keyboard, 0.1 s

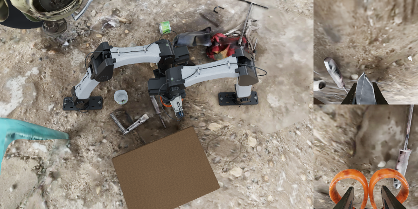R 68 930 288, 4 100 4, -95 5 -32, 43. L 40 951 368, 6 97 -23, 94 2 33, 23. Camera 1026, -1 96 26, 100 1 0

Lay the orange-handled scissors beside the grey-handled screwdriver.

R> d2 r17 e1 L> a1 f1 x23
